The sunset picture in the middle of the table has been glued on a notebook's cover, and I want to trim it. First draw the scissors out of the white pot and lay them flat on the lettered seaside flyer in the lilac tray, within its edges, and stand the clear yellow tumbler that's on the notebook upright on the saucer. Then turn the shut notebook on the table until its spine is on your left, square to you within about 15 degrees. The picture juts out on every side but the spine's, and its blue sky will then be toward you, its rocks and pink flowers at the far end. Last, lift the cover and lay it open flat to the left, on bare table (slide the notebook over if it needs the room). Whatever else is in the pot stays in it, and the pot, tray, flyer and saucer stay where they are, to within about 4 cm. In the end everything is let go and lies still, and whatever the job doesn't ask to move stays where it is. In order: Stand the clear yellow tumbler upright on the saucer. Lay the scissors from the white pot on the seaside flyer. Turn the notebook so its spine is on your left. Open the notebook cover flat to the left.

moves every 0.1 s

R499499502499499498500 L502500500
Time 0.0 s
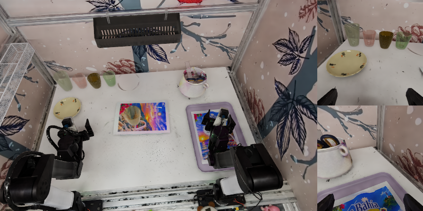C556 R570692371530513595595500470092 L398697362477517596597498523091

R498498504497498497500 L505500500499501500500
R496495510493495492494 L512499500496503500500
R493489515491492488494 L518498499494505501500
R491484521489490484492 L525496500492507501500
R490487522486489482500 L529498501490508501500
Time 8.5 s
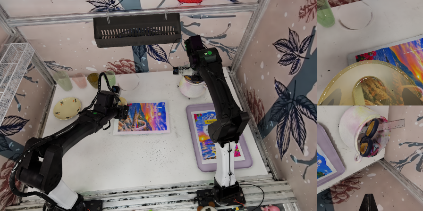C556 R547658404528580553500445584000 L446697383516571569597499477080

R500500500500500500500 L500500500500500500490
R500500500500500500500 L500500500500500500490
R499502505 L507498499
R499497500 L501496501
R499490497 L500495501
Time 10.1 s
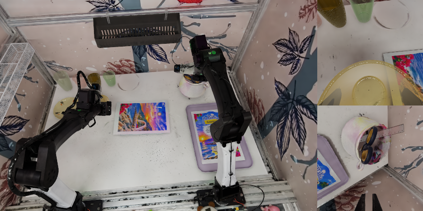C556 R547663407516584551510447584009 L423698387504572570600499495080

R496503505503502516505 L462493508502493500490
R496499504504502516500 L465493508502494499490
R496496504504502516500 L463493510502493499490
R495495504505502517500 L463494511501493499490
R495494504505502516500 L466496510501494500490
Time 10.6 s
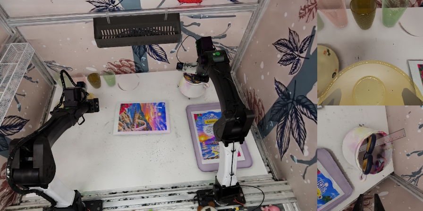C556 R547667409503586551520450584013 L406696390496570571600499507080

R495497504504502516509 L464497510501493500490
R494496505504502517509 L463498509500493500490
R494496504504502516505 L465498509500493499490
R494496504504502517505 L463497509500493499490
R494495504504502517505 L463498507500493499490
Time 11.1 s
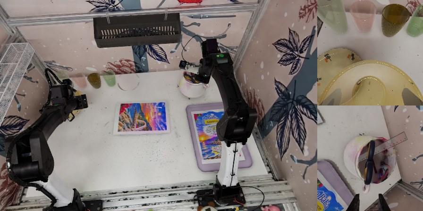C556 R547672412490585551531454583025 L389696394487569571598499518080

R494493504504502517500 L465499507499494499490
R494493504504502517505 L464500507499493499490
R494494504504501517500 L463500507499493499490
R493494504504501516500 L467501506499494499490
R494492503504501514500 L470505505499494499490
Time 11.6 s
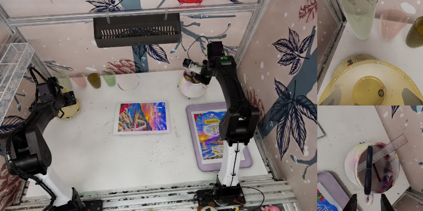C556 R546675415478583552541460582030 L373695397479569570596499529080

R493489502504501511500 L476508504498495499490
R494488500504501509500 L483509504498497499490
R495488498503500507500 L490511502
R496488497503500505500 L495512501
R497487496503500504500 L498512501
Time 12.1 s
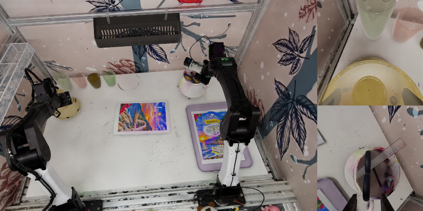C556 R545675416473580553544461581030 L366699398477570567594499533080

R497487496502501503500 L500512502500500500490
R497488495502501503500 L500512501
R498488496502500503500 L501513499
R498492497 L501514498
R499497499 L501516497
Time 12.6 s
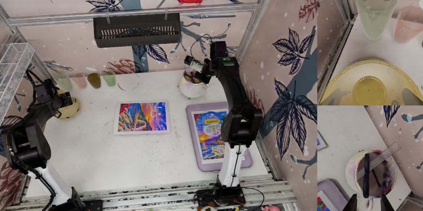C556 R545671415470578555545461580030 L366701399477569568594499533080

R500503500 L501515497
R501504501 L501512497
R501504501 L501509497
R501504501 L501507497
R501503501 L502507497
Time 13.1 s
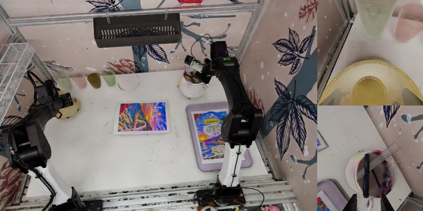C556 R545671415470578555545461580030 L366703399477569568594499533080

R500504501 L502508496
R500503501 L501507497
R500503501 L501504498
R500503500
R500503500
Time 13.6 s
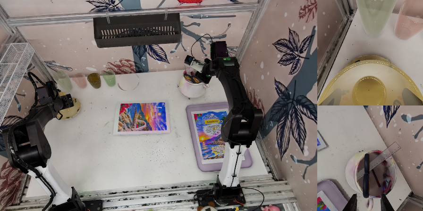C556 R545671415470578555545461580030 L366705398477570568594499533080

R500503500
R500503500
R500503500
R500503500
R499507502499501499500 L501501500
R499511503 L501502500
R497519506499501498500 L501505500
R497525509499502497500 L501507500
R496526513499502497500 L501509501
R493524516 L501510501
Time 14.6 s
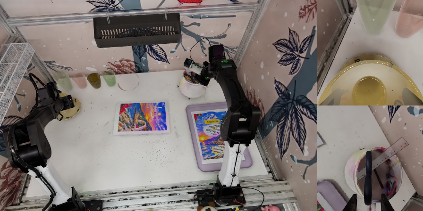C556 R545679417472580553545462581030 L366707398477570567594499533080

R490521517501501499496 L500509501
R489518517 L501509501
R491515516502501499495 L500507502
R492513515 L500505502
R493509512 L501503502
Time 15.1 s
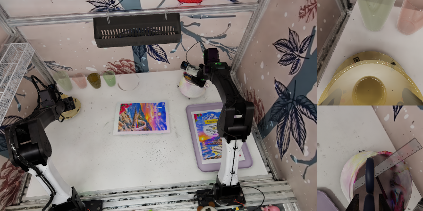C556 R543687421472580553545463581025 L366710398477570567594499533080

R493503510 L501501502
R494497508503501499500
R495494506503501499500
R495493506503501499500
R496494505
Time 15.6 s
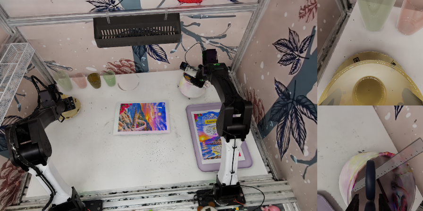C556 R542689422473580553546463581025 L366710398477570567594499533080

R495494505503501500475 L501500501500500500514
R496494504502501500475 L501499501500500500512
R497496502501500500490 L500499501500500500510
R498497500500500500490
R499498500500500500490
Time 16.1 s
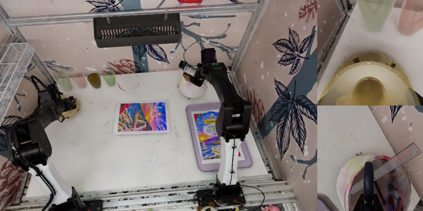C556 R541687424473579555546460579011 L366710398477570568594499533090

hold
R499498499 L501497496
R498496499 L502494493
R494489498 L505484484
R492483498 L508476474
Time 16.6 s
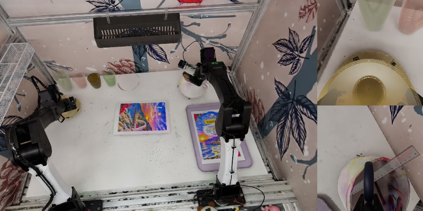C556 R540685424473579555546461580011 L367710396477571567594499533090

R487477495501499498490 L511465466
R485475492502498496490 L512455464
R482474486502496494490 L520461465499501499495
R481470482504495492490 L528474464496502498495
R489470486505496493490 L523490472495502498500
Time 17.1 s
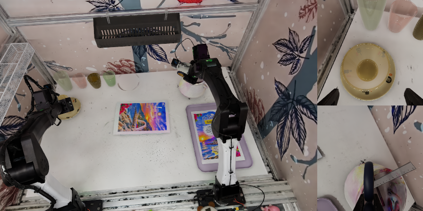C556 R532680421475580554541458581011 L373696386478570568595498532086

R492463484507496492490 L530502473492502497488
R493459482508495491490 L533507473490502496488
R493456482510494490490 L537506471490502496493
R494454479511492488490 L540503471491503496487
R497456477512492487490 L539503470491503497488
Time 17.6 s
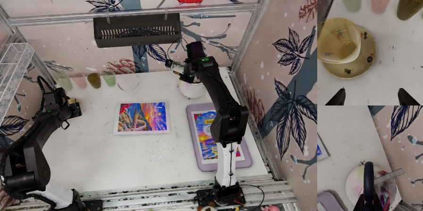C556 R527670416478578558530448580011 L388699379486577562596497526066

R500461475511492486490 L538504470490502497493
R506474471510492485490 L538506470490502497488
R510483470511492485490 L538506469490502496488
R513489469511492485490 L537506468490501496493
R516492470513491486490 L536505468489501497487
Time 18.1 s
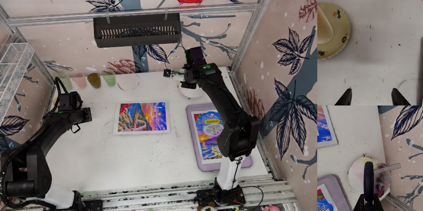C556 R528667403484577561512440579011 L405701372494584554598495520049

R518492470515491487490 L536505469489501497487
R521498468515491487490 L536506469489501497493
R522500470515492487490 L535505469490501497488
R522501473516492488490 L535504469490501497488
R523502474515493488490 L534503470490501497493
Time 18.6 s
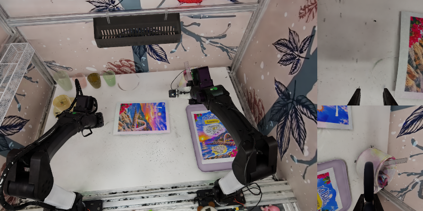C556 R534673387487574566493433573011 L422704365501590544599492514029

R524506476515493489490 L534503470490501497487
R526508478514494490490 L534502471490501497487
R527511479513495491490 L535502472490502497493
R526514480512495492490 L534502474490501497491
R524515481512495493490 L533504476490501497491
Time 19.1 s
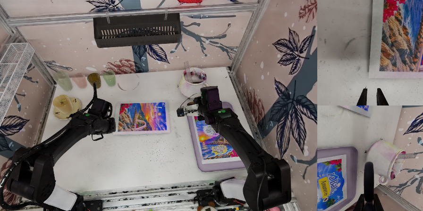C556 R544683375490570571481428567011 L438706357507593535599489509009

R523517482511495494490 L532507476490501497500
R516508490510495496490 L520506481491500498500
R515509490510495496490 L514508484492500499494
R516511489510495496490 L511509487494499499494
R520520482509495495490 L513512487494500499500
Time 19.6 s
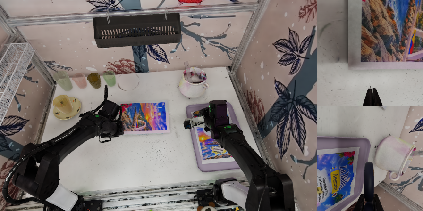C556 R552692368491567574475427563011 L447709352510595528599487508000

R515513488508496496490 L510510488495500499500
R514513489509495496490 L506513491496500499500
R513512490510495496490 L501516493497499500500
R516517486509496496490 L499519492497499501500
R512512489508496496490 L498519491496500501500
